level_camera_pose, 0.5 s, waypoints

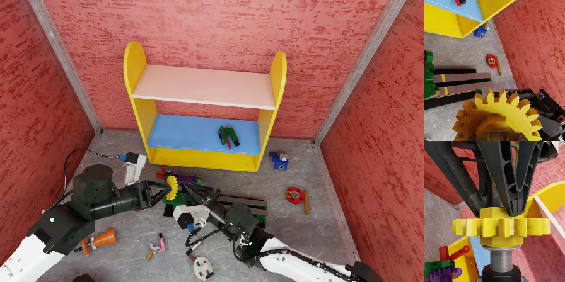R -56 580 319, -78 -6 62, 37 -84 39, 27. L -113 550 302, 79 38 48, 56 -77 -32, 29. Camera 882, 2 75 66, 100 -3 0
R486645330422494562537416539027 L472638326579538548556423468029

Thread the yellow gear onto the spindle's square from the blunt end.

R486646330422495563537416539000 L472638326579537548556423468000
